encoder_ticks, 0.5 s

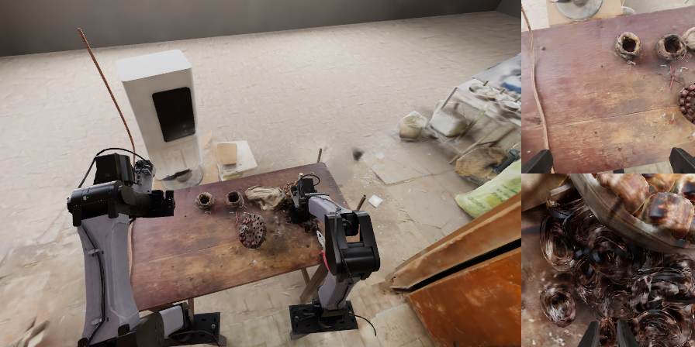R joints 1 99 57 -30 -1 -10, 355 -206 36, 30 3 -95, 19 -98 3, 16. L joints 12 75 99 -84 7 10, 271 261 328, 49 0 -87, 1 -100 0, 92. Camera -84 -15 873, 64 -4 -77, -8 -100 -1
2061,3177,2694,1710,2037,1934,16,2188,2906,3177,1088,2124,2163,92

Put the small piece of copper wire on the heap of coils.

2054,3190,2702,1736,2016,1930,12,2188,2906,3177,1088,2124,2163,92
